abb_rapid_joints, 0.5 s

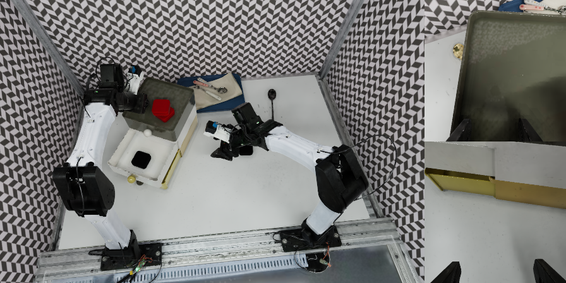R joints 31 97 68 -24 -31 -34, 323 -11 131, 17 70 -69, 97 -25 -1, 69. L joints -5 105 102 -50 9 13, 481 243 221, 58 -21 -79, -35 -94 -1, 43. Camera -116 29 942, 49 -3 -87, -9 -100 -2
T_ROB_R: MoveAbsJ [30.6,96.9,67.9,-23.9,-30.9,-34.4], vmax, fine, tool0;
T_ROB_R: g_MoveTo 69.3;
T_ROB_L: MoveAbsJ [-4.9,104.7,102.2,-49.7,9.5,13.1], vmax, fine, tool0;
T_ROB_L: g_MoveTo 42.7;

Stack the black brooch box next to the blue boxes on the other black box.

T_ROB_R: MoveAbsJ [18.2,99.0,67.2,-31.9,-41.8,-53.0], vmax, fine, tool0;
T_ROB_R: g_MoveTo 69.6;
T_ROB_L: MoveAbsJ [-4.9,106.6,100.9,-51.2,8.9,13.4], vmax, fine, tool0;
T_ROB_L: g_MoveTo 44.2;
